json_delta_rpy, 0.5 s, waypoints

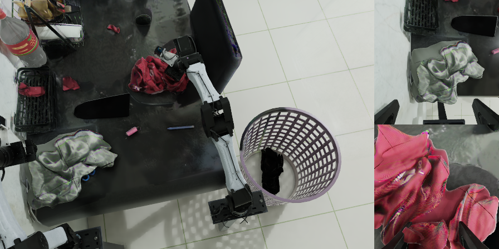R 612 -182 86, 49 33 -81, 72 -67 16, 60. L 276 356 305, 44 -2 -90, 0 -100 2, 95. Camera -150 -118 1269, 38 -6 -92, -21 -98 -3

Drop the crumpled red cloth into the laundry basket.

{"right": {"position": {"x": -8.7, "y": -1.1, "z": 210.0}, "rotation": {"roll": 6.2, "pitch": -23.0, "yaw": -0.7}, "grip": 0.21}, "left": {"position": {"x": -0.1, "y": 0.0, "z": 0.1}}}
